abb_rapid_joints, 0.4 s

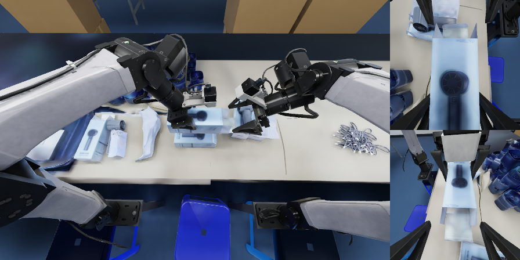R joints 11 90 75 -61 -53 -72, 282 -114 205, -3 82 -57, 100 1 -3, 91. L joints -36 102 96 -64 25 49, 288 18 189, 0 -50 -86, -100 -1 0, 70. Camera 51 7 555, 46 1 -89, 1 -100 -1
T_ROB_R: MoveAbsJ [10.9,90.1,74.9,-61.4,-53.5,-72.5], vmax, fine, tool0;
T_ROB_R: g_MoveTo 91.4;
T_ROB_L: MoveAbsJ [-36.1,102.4,95.9,-63.7,24.6,49.3], vmax, fine, tool0;
T_ROB_L: g_MoveTo 70.3;

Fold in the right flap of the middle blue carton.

T_ROB_R: MoveAbsJ [15.7,90.4,74.5,-55.9,-45.1,-65.8], vmax, fine, tool0;
T_ROB_R: g_MoveTo 92.0;
T_ROB_L: g_MoveTo 67.5;
